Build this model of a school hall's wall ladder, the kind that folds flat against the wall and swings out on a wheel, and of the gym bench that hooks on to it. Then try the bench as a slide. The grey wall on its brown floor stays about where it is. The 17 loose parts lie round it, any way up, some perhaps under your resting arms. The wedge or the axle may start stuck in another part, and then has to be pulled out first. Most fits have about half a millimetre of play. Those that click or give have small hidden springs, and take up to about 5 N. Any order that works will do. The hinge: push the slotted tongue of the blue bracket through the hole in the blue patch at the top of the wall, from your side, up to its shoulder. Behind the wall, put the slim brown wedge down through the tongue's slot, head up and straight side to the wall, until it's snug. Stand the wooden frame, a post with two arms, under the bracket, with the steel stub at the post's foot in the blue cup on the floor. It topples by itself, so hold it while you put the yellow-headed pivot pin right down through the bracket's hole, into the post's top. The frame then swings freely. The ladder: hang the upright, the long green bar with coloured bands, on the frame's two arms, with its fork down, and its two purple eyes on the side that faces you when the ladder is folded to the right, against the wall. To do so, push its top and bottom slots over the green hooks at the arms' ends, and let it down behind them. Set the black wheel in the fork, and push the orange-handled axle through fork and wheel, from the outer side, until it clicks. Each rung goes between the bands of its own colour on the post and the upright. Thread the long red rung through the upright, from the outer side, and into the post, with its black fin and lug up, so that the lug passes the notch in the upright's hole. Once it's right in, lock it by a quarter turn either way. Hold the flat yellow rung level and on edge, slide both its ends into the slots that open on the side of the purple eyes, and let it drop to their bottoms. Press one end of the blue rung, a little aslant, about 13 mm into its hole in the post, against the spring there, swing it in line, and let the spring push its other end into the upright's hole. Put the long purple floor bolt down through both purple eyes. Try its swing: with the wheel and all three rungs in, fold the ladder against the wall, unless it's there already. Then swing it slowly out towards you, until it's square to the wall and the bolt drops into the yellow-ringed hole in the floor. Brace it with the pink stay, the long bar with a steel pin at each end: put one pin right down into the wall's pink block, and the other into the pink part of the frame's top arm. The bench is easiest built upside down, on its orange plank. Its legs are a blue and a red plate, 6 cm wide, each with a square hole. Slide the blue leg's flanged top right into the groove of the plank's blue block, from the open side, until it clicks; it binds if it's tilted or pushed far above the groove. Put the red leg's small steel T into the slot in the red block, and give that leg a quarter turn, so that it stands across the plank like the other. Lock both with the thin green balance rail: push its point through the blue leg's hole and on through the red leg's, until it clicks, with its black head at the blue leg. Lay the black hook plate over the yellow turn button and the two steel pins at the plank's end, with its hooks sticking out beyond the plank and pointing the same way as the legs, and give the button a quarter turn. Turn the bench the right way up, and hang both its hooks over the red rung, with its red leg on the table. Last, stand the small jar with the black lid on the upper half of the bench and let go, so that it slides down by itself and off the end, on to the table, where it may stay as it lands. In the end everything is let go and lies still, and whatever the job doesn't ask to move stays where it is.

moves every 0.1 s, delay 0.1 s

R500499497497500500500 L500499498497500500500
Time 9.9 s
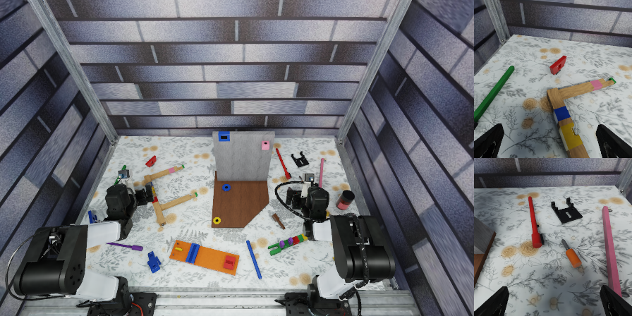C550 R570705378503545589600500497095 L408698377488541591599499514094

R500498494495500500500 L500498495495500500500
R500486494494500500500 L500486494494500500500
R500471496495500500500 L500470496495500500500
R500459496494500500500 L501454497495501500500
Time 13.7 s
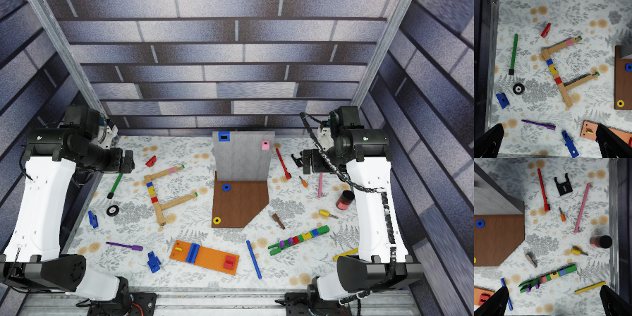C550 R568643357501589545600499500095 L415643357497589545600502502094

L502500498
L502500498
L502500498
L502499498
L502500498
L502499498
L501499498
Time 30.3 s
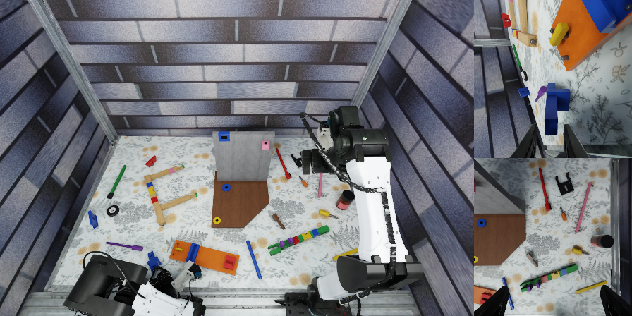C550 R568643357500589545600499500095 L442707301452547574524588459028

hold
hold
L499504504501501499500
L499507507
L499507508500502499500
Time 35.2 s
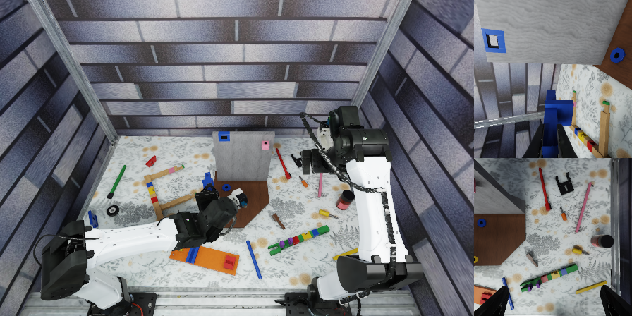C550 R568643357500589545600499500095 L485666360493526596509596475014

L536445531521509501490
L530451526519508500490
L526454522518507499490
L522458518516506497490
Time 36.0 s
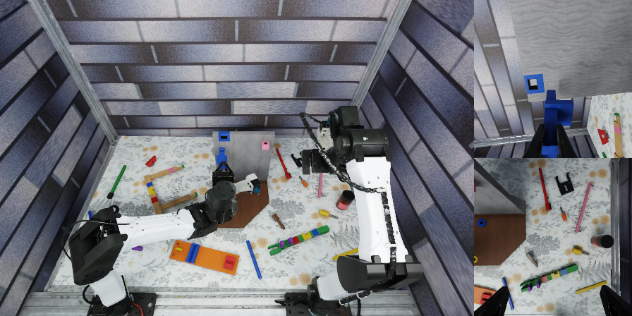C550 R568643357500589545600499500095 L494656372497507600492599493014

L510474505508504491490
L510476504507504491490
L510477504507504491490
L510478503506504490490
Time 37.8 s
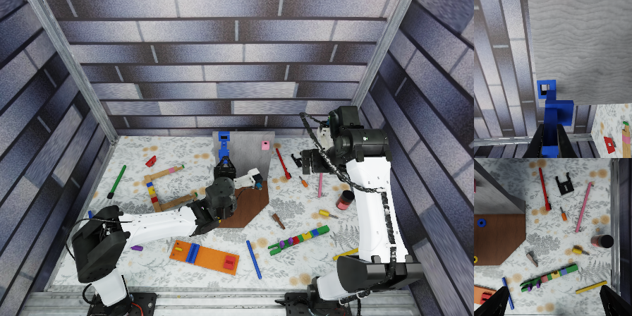C550 R568643357500589545600499500095 L496652374500502600495600498014

L503491500503501495490
L503491500503501495490
L503491500503501495490
L503491500503501495490
L502490500503501495490
L502491500502501496490
L502494499502501497490
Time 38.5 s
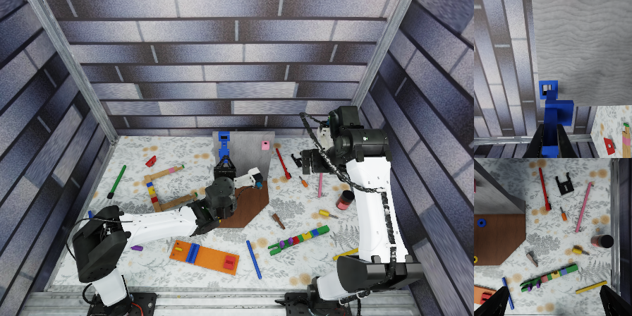C550 R568643357500589545600499500095 L496651374500501600497600499014

L502495499501501498490
L502496499
L502497499
L502497499
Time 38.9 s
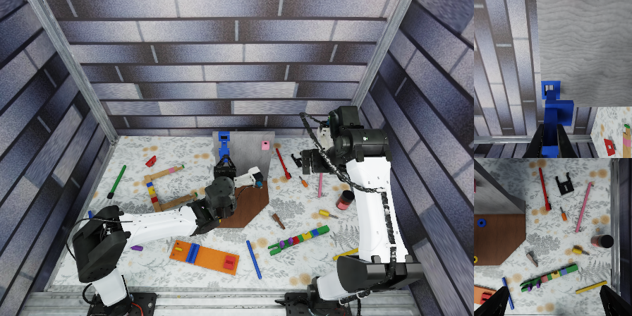C550 R568643357500589545600499500095 L497651374500501600498600499014

L501497502
L501497505
L501497507501502499490
L501499507
L501499506
L502498504
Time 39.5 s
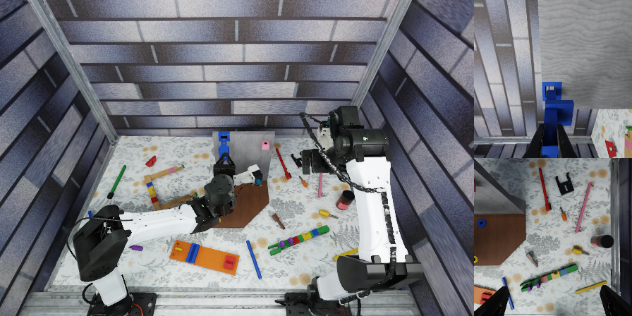C550 R568643357500589545600499500095 L496651376500501600498600499014

L502497502
L502497501
L501498501
L501498501
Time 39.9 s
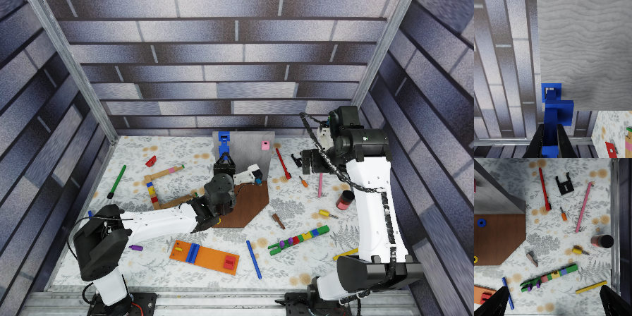C550 R568643357500589545600499500095 L496651377501500600498600500014

L501498501
L501498501
L501498501
L501498501
L501498500
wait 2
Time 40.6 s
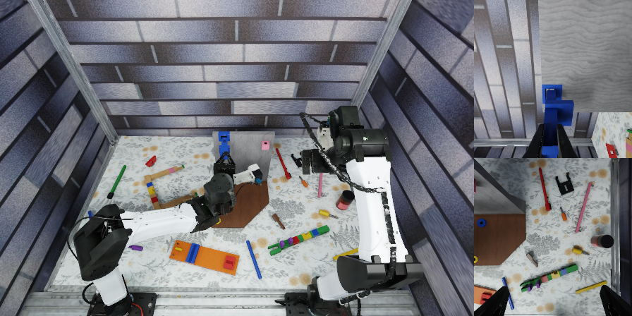C550 R568643357500589545600499500095 L497650377502500600499600500014

hold
L500499500
L499498500
L499498500
L498498500
L498498500
L498498500
L498498500
L499498500
L499498500
L499498499
L499498499
L499498499
L499498499
L499498499
L499498499
L499498499
hold
L499498500
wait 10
L499498501
L499498502
L499498505501499500490
L499499506
L500500505
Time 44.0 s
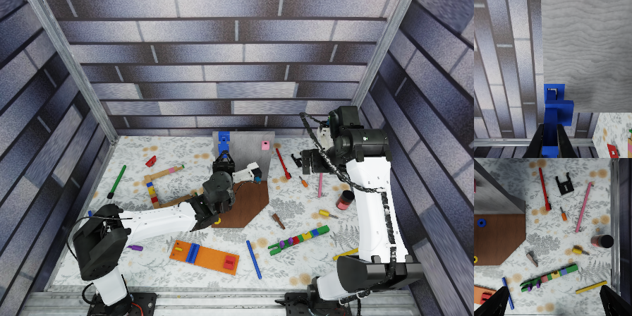C550 R568643357500589545600499500095 L496650378501500600499600500014

L500500504
L500500504
L500500504
L500500504
L500500504
L500500504
L500500500500500500490
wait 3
L500501501
L500501502500499499490
L500501503
L500501505
L499501505
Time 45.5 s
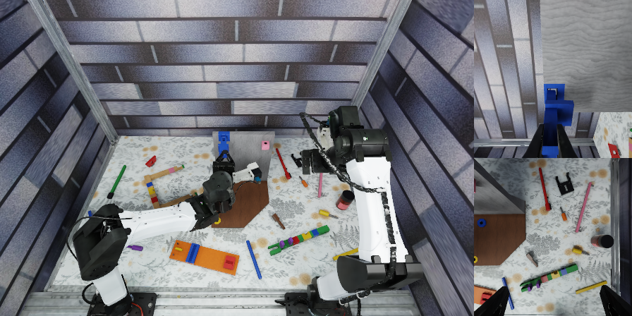C550 R568643357500589545600499500095 L496650378501500600498600500014

L499501506
L499501503
L499500502
hold
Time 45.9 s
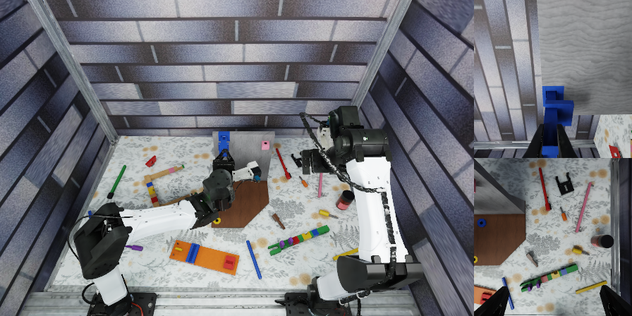C550 R568643357500589545600499500095 L496650380502500600497600500014

L499501500
L499501500501498498490
L499501499501498498490
L499501499501498498490
L499501499501498498490
L499500499
L500500498
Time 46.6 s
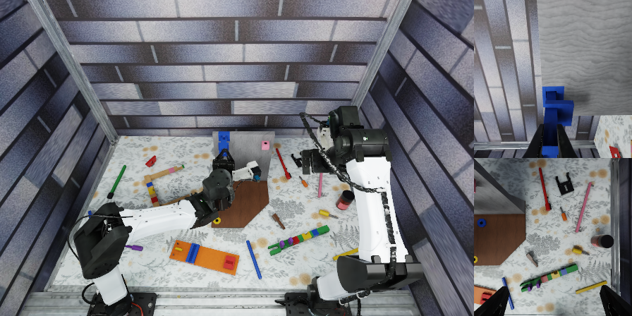C550 R568643357500589545600499500095 L496650380502500600498600500014

L501500497
L502500496
L502500496
L501500496
L501499496
L501500496
L501500495
L501500495
L501500495
L501500495
L501500496
L500500497
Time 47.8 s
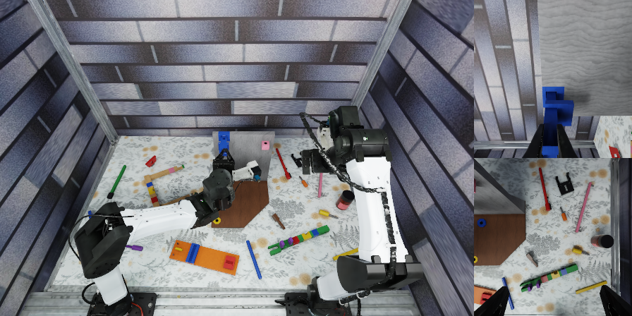C550 R568643357500589545600499500095 L496650380502500600498600500014

L499499498
L499500498
L499500498
L499499498
L498499498
L499500498
L499500498
L499500498
L499500498
L499500498
L498499498
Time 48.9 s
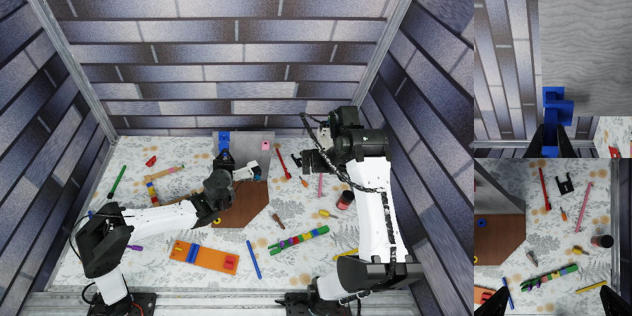C550 R568643357500589545600499500095 L496650380501499600499600501014

L498499498
L498499499
L498499499
L498499499
L499500502
L499500505500500500490
L500500508
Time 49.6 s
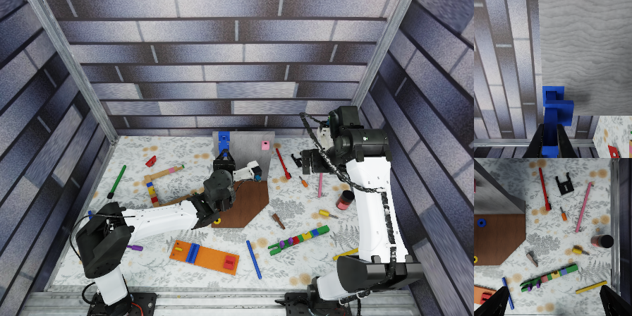C550 R568643357500589545600499500095 L496650380500499600499600501014

L502501510
L503501509
L503500511
L502500512500503500490
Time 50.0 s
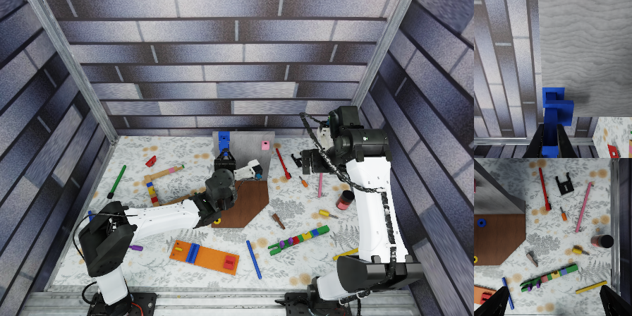C550 R568643357500589545600499500095 L496650381499499600499600501014

L502501514500503500490
L502501515500504500490
L501500516500504500490
L501500516500503500490
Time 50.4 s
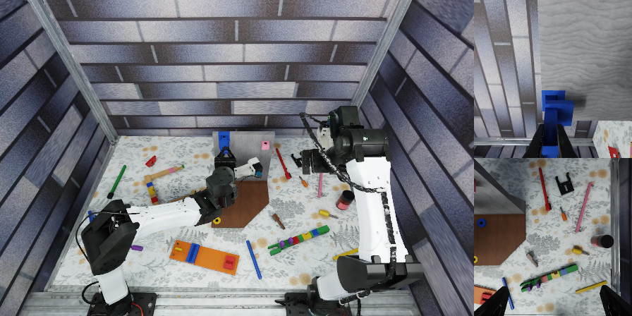C550 R568643357500589545600499500095 L496650384499499600499600501014

L501500516
L501500514
L500500511
L500500509500503501490
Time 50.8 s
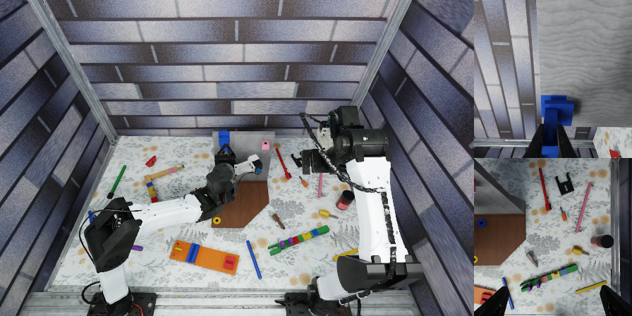C550 R568643357500589545600499500095 L496650386498499600500600501014

L500500508
L500500508
L500500508
L500500508
L500501506
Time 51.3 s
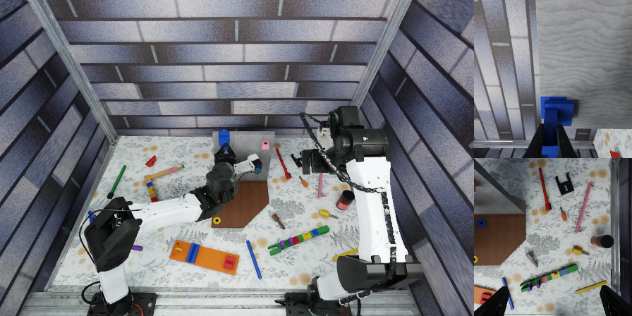C550 R568643357500589545600499500095 L496650387499499600499600501014

L501501503
hold
hold
hold
L501500500
L501500500
L502500499
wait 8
R498506501499498500460 L502501499499501500526
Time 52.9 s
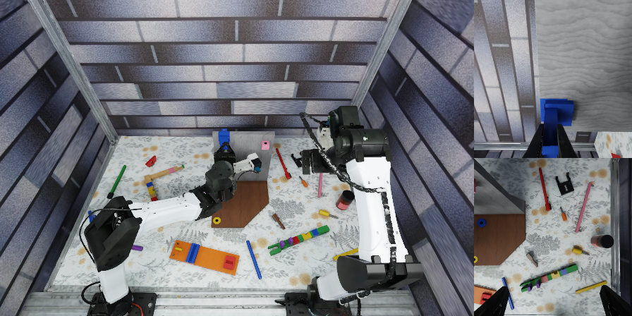C550 R568643357500589545600499500095 L496650388500499600499600501014

R495512502498497499460 L503503499499501501526
R490526503495493497468 L503504499499501501521
R486534504493490496488 L502510498497501502500
R481545505491486494494 L502512498497501503500
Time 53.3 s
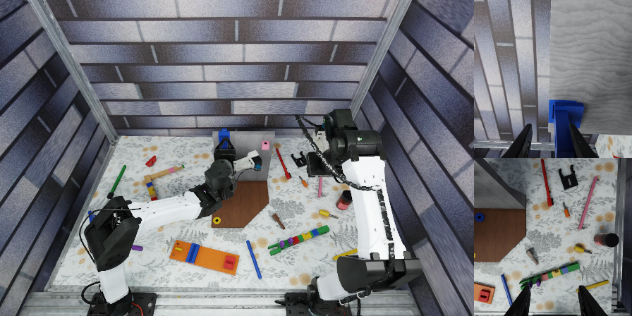C550 R565650356499592539600499506044 L496647388500497600501600503038

R479553506490483493500 L501512498497501503500
R477564504488479492500 L501511499497501502500
R477570503486478491500 L501510499497501502500
R477571499484478491500 L499510491497500502500
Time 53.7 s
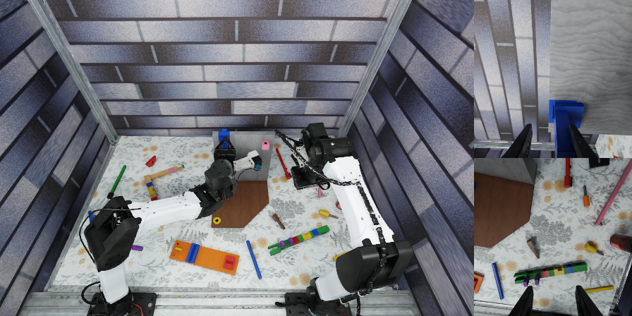C550 R557670355499597523597495526044 L496647388500497600501600503038

R478568496484478492500 L499510484497499502500
R481563493484481493500 L498515473495501499500
R484558490484483494500 L496519464494502497500
R485549492486486495500 L486521460489505490500
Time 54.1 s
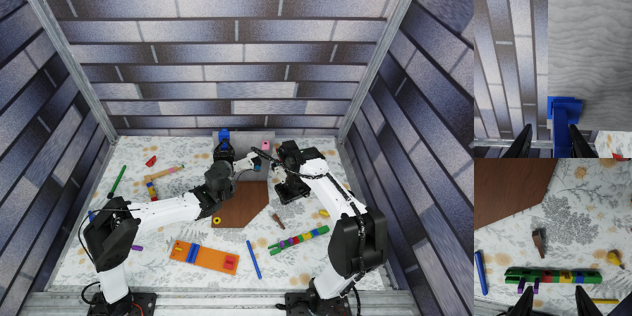C550 R549691353503600504589496546044 L495649385499498600502600502038

R486544492487488496500 L476521462485507483500
R489537495490491497500 L460521468480507476500
R491532496491493497500 L454523471477508471500
R495524495493495498500 L449529474473506467500
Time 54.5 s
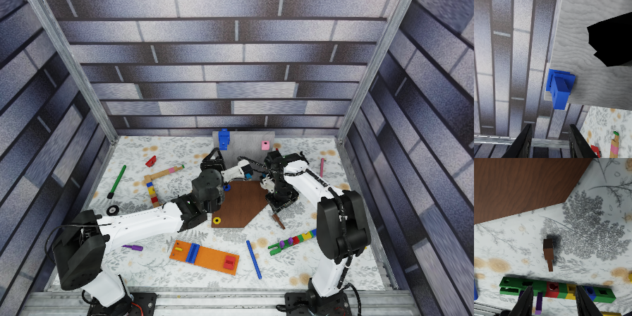C550 R545703352506600493583499555044 L485646375507507600525596492038

R498517494495497498500 L449535473470506466500
R501510493496498498500 L454542469467505466500
R502508493496498498500 L456546465465504466500
R502507493496499498500 L458548461464502466500
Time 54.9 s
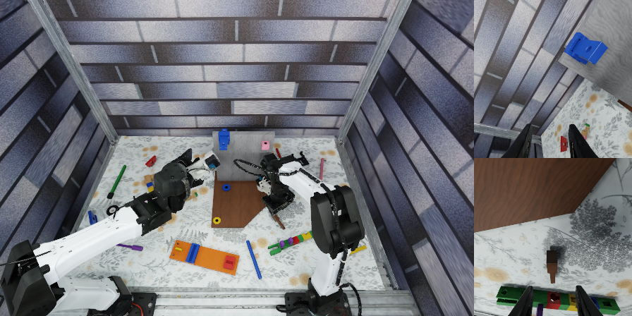C550 R543706353506600493583499556044 L467644369515520597559577475038

R502507492495499498500 L459550457462500466500
R502507491495499498500 L461550456463497468500
R503506491495499498500 L464549455464496470500
R503505492496499498500 L469549457466495474500
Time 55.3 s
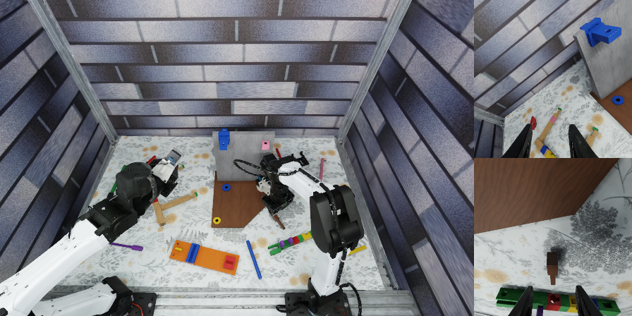C550 R543707353506600493582499557044 L451645360522534591583544464038

R503505492496499498500 L472548459468494477500
R503505492496499499500 L477546463470494481500
R503505491496499499500 L479542465473494483500
R503505491495499498500 L484537470477494487500
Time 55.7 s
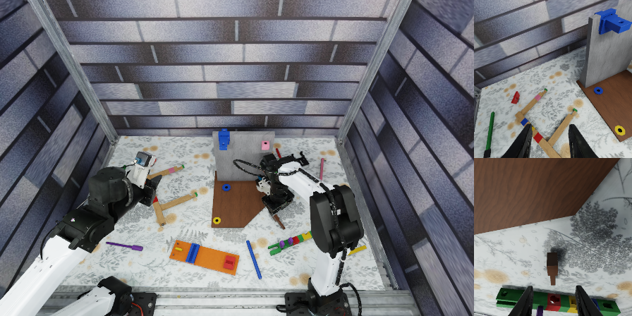C550 R543707353506600493582499557044 L441649353523546586592517466038

R503504491496499498500 L487531473481495489500
R503504492496499498500 L493527478484497493500
R503504492496499498500 L495524483487498495500
R503504492496499498500 L498522486489499497500
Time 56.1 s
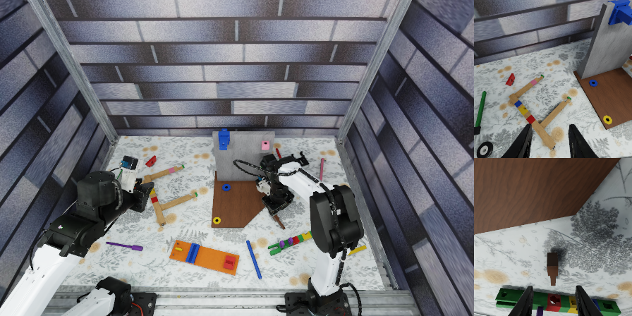C550 R543707353506600493582499557044 L437652348523551583595506470038

R503504492496499498500 L498519488491499498500
R503504492496499499500 L498517489492499499500
R503504492496499499500 L498516489492499499500
R503503493496499499500 L499516490492500499500
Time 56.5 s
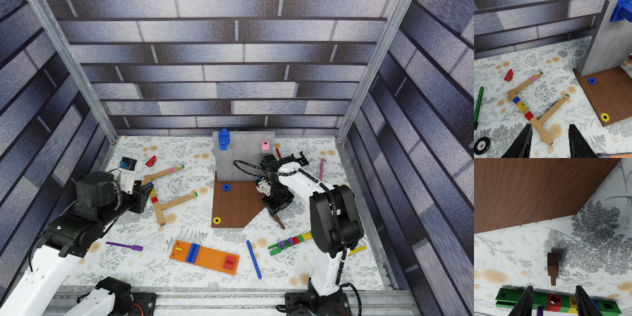C550 R543707352507599492582499557044 L437653348523552582595504470038

R502502494496499499500 L499516490493500499500
R503502494497500499500 L500516491493500499500
R503502494497500499500 L500517490493500500500
R503501494497500499500 L500517491493500500500
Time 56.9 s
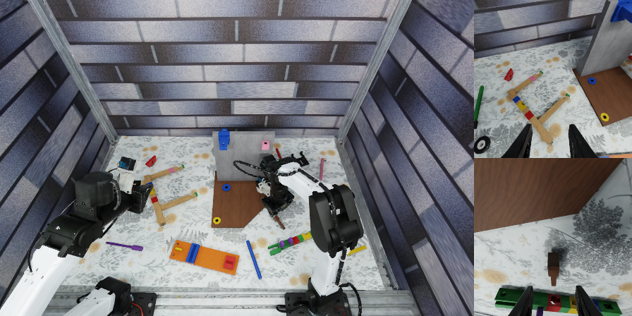C550 R543708352507599492582499557044 L437652348523552582596503471038

R503501495497500499500 L500517491493500500500
R502501495497500499500 L500517491493500500500
R502501495497500499500 L500517491493500500500
R502501495497500499500 L500517491493500500500
R503501495497500499500 L500516491494500500500
R503501495 L500514493495500500500
R502500495 L500512496496500500500
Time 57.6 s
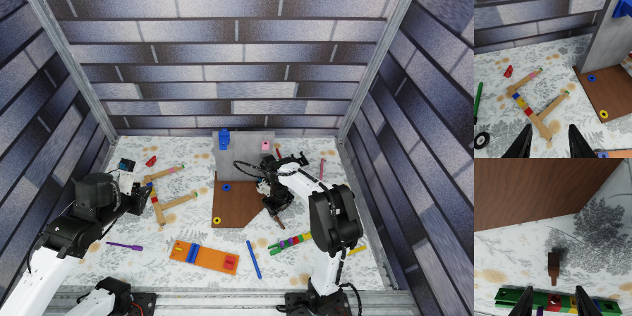C550 R543708352507599491582499557044 L436654346523555581596502471038

R502500496 L500511498496500500500
R502500496 L501511498496501500500
R502500496 L502510498497501500500
R502500496 L501509498
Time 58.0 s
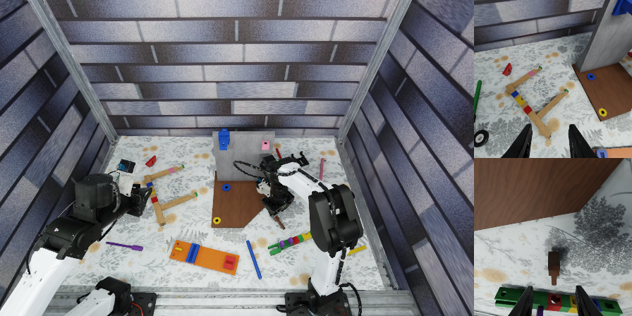C550 R543708352507599491582499557044 L436654346524555580596501471038

R502500496 L501510499
R502500496 L501509499
R502500497 L501509499
R501500498 L501509499
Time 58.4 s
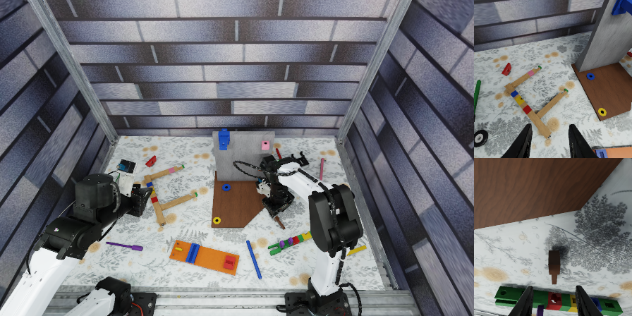C550 R544708351507599490582500557044 L436654346524555580596501471038

L500509499
L500509499
L501509499
L500509499
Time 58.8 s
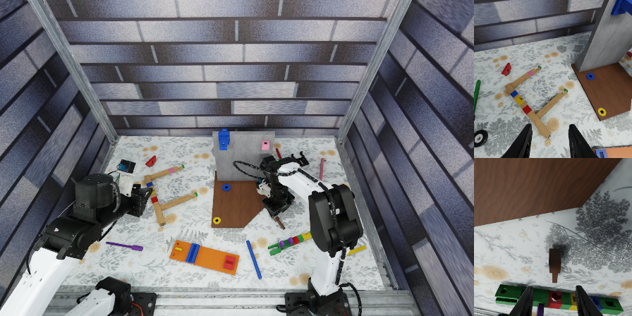C550 R544708351508599489582500557044 L436654346524555580596501471038

L500509499
L500509499
L500509499
R500506503501499500500 L500509499
R500511505 L500507499
R501517504 L500504500
R501519502
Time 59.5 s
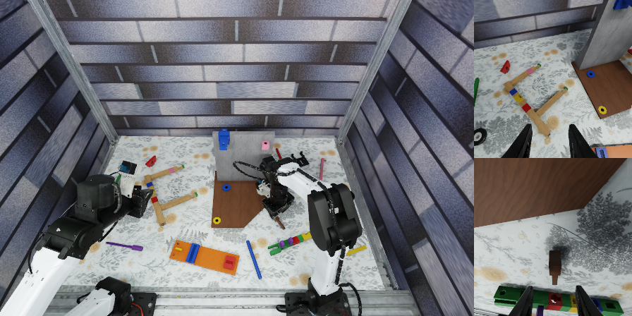C550 R544710351508599488581500558044 L436656345524557579596501470038

R501517502
R500512504
R499509505
R500509503
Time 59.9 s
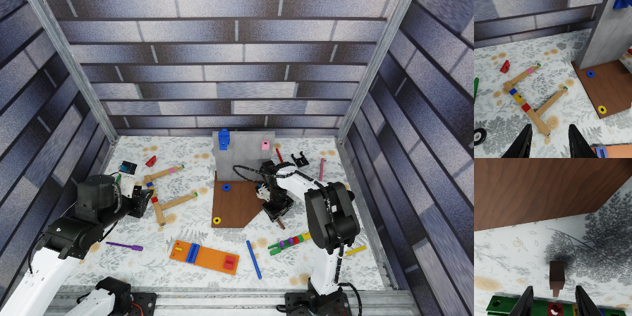C550 R544714350508599488581501559044 L437656345524557579595501470038

R501511501501500500500
R501509501
R500507502
R500505502
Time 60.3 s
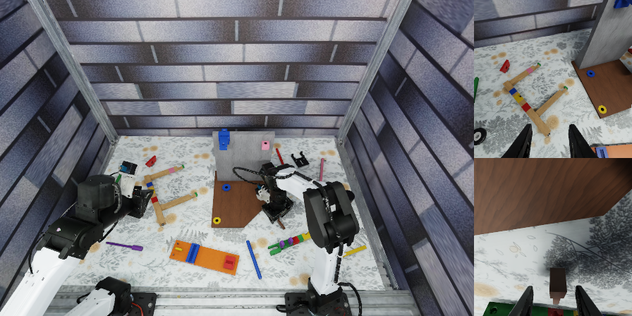C550 R544716349508599487581501559044 L436657345524557579595501470038

R501505502
R501505501
R501504502
R501504502
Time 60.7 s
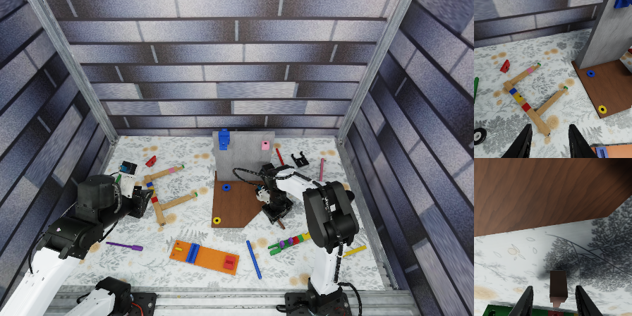C550 R544717349508599487581501559044 L436657345524557579596501470038

R500503503
R501503502
R501502502
R501502502
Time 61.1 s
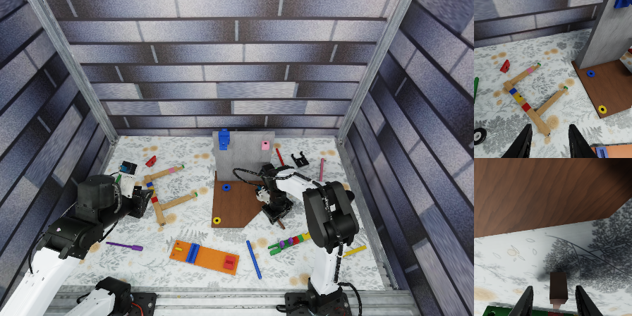C550 R544718349508599488581501559044 L436657345524557579596501470038

R501502502
R501502502
R501502502
R501502502
R501502502
R501502502
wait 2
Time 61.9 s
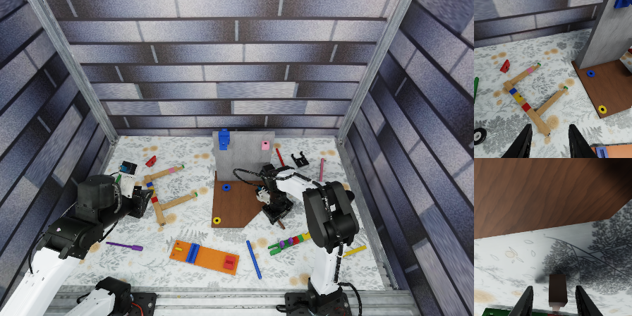C550 R545718349508599488581500559044 L436657345524557579596501470038

hold
R500500500500500500460
R500500500499500500460
R500500500499500500478
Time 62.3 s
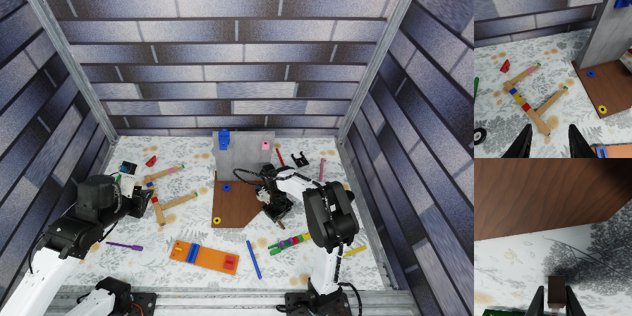C550 R544718350508599488581500559014 L436657345524557579596501470038

R500500500500500500487
R500499500500500500487
R500500500500500500487
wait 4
R501492497498500499490
R502484494497500499490
R500473497499500500490
R497463502503499501490
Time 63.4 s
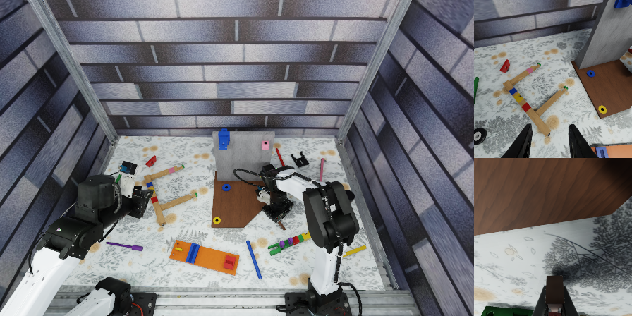C550 R545717348509599486581501559013 L436657345524557579596501470038

R491452510513498504490
R485444514521498506490
R481437520529500507490
R477434524534502507490
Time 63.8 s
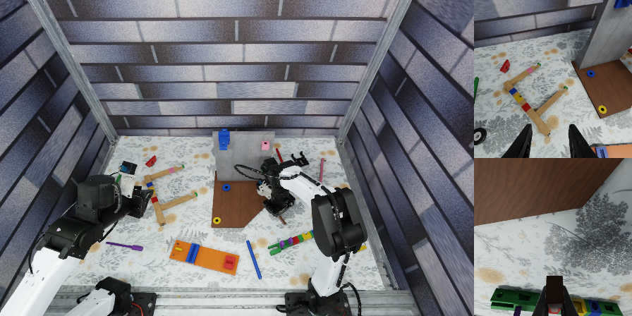C550 R543704351505600500580495560013 L436657345524557579596501470038

R477433528537507508490
R478431532539511509490
R479428533538514511490
R480426534538516513490
